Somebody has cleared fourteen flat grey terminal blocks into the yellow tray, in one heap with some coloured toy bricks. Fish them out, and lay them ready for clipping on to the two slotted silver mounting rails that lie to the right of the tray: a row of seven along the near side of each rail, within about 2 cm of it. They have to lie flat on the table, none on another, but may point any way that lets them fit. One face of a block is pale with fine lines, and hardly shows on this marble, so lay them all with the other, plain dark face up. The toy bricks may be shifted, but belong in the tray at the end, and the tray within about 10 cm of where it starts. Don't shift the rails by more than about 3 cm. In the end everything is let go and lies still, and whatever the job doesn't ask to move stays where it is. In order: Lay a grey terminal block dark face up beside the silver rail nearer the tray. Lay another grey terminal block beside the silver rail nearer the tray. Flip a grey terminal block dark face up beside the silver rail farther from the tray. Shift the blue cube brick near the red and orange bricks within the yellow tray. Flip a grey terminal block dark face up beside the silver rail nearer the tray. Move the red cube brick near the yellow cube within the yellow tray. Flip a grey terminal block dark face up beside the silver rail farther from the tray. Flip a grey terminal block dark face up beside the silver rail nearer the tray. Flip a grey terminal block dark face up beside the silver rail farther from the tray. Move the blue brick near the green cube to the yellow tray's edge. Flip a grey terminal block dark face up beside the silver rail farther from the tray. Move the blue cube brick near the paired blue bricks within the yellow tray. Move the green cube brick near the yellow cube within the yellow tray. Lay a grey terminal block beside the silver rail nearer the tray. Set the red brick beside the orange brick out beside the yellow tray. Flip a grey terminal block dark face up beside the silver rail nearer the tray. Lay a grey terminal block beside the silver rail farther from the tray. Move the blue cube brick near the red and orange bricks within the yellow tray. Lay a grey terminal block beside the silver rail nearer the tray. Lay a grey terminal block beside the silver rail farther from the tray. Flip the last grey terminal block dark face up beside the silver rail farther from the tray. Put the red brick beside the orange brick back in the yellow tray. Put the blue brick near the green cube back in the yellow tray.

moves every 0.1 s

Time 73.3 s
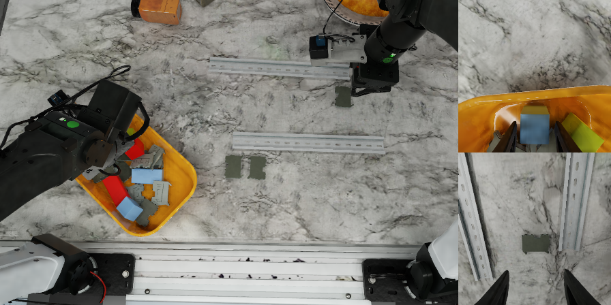C572 R550659337482598501510501599055 L430668310468589534574501567039

L511468491
L514471486497507499505
L517475481494514499505
L521481476491520498500
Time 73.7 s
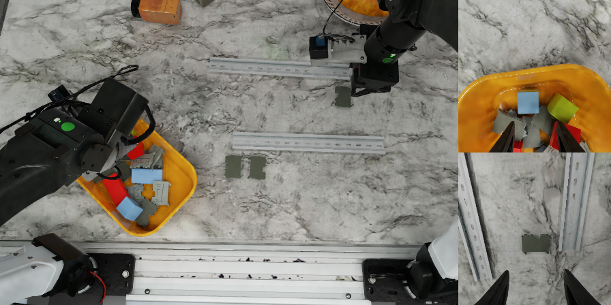C572 R550659337482598502510500599055 L435661308471589536579500561043

L526485473489524497500
L529488473488526497500
L530489472488527497500
L530489473488527496500
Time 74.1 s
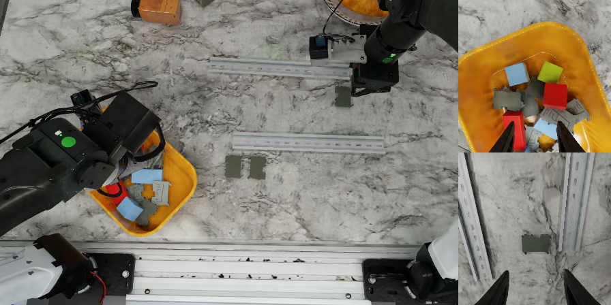C572 R550659337482598502510500599055 L443658300481592534592504540043

L530489472488527496500
L530488473488527495500
L530489473489526496500
L522490479491520496500
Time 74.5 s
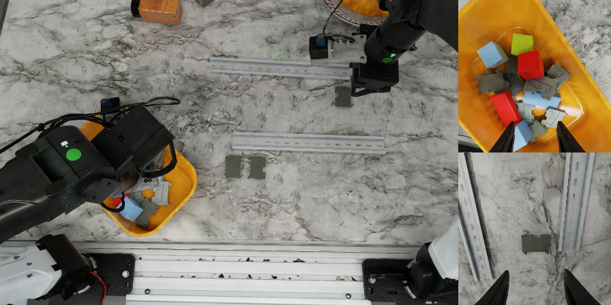C572 R550659337482598502510500599055 L451656293491595529599505516043

L519491481492518496500
L517491483492516496500
L517491484493516496500
L517491485494514496500
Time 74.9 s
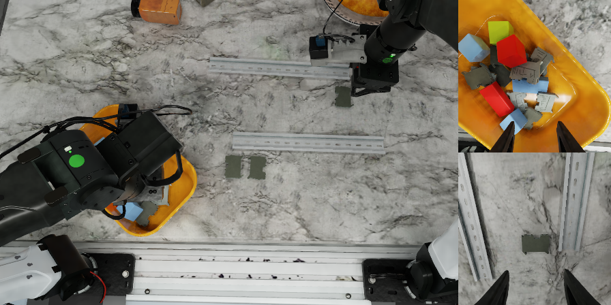C572 R550659337482598502510500599055 L455655289496597524600503502043

L513492488495511497500
L509496491496508498500
L506500494497505498500
L505503495497504498500
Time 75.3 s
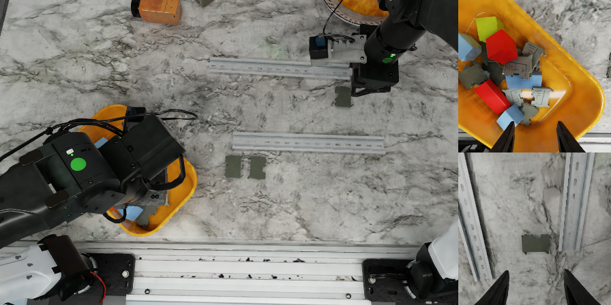C572 R550659337482598502510500599055 L457655288498597523600503497043

L504506495497503498500
L503508495497503499500
L503506495497503499500
L504502496498503498500
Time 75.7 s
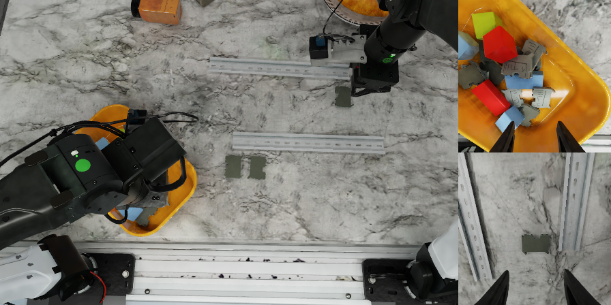C572 R550659337482598502510500599055 L456657288497598522600503497043

L505500496498503498500
L504500496498503498500
L503500495498503498500
L503500496498503498500
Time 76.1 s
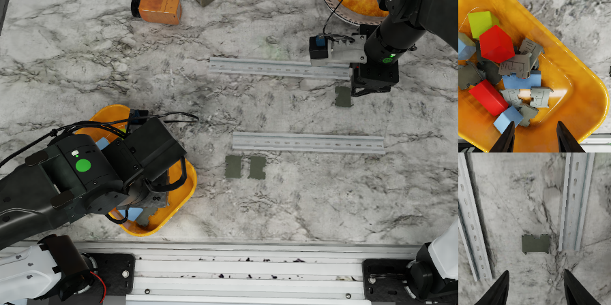C572 R550659337482598502510500599055 L457657287499598521600502495043

L502500497
L502499498
hold
hold
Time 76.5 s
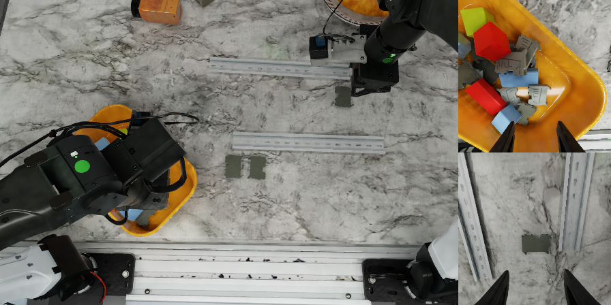C572 R550659337482598502510500599055 L458657286500598520600501494043

hold
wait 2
L501507502493501501500
L503514504485502501500
L505522504484502501500
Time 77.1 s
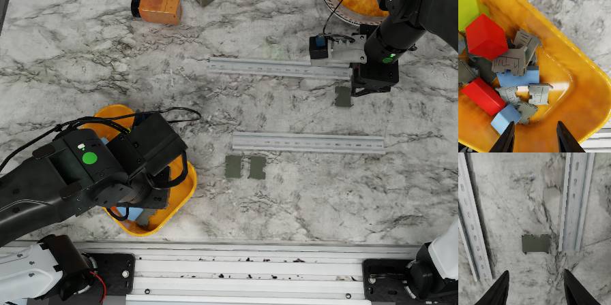C572 R550659337482598502510500599055 L457660286498599512600503493043

L507522506488502499500
L509515504495503497500
L506514504498502497500
L502516502
